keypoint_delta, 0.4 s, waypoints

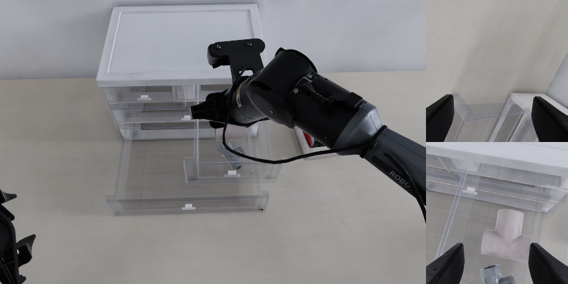R 32 441 364, -20 83 52, 97 8 24, 53. L -321 507 189, -10 79 60, -38 -59 71, 66. Camera 697, 0 83 56, 100 0 0

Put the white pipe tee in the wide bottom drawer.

R484556536531511511544499489 L500500500498498503501503496
